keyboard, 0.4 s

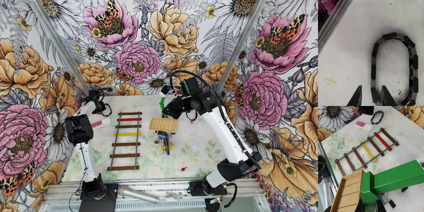R 27 517 392, -69 68 26, 50 19 84, 14. L -482 828 639, -25 87 42, 86 1 51, 26. Camera 885, 0 77 63, 100 0 0

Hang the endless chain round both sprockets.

R> x14 L> a4 f19 w9 e1 x1
